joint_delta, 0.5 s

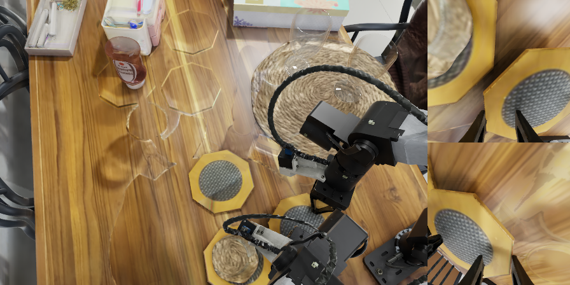R joints 20 80 44 -57 -19 -9, 166 -192 45, -16 28 -95, 45 -83 -33, 33. L joints -76 112 77 -39 -5 -104, 114 -93 36, 14 -25 -96, 45 -84 28, 34. Camera 138 71 714, 34 -20 -92, -51 -86 0

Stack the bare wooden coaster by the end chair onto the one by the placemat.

R513609595515483515499 L577481478538521576499
